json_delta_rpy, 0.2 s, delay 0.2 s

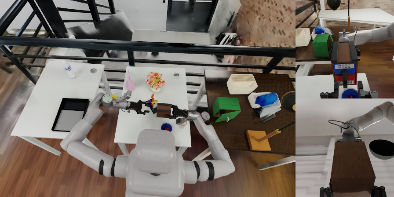R 373 -82 311, 3 97 26, -100 3 1, 60. L 371 53 334, -3 -98 -21, -100 3 0, 35. Camera -130 26 1279, 52 3 -85, 5 -100 0

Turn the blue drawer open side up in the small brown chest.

{"right": {"grip": 0.66}, "left": {"position": {"x": 1.8, "y": -6.2, "z": -3.5}, "rotation": {"roll": -0.3, "pitch": 0.0, "yaw": -0.4}, "grip": 0.48}}
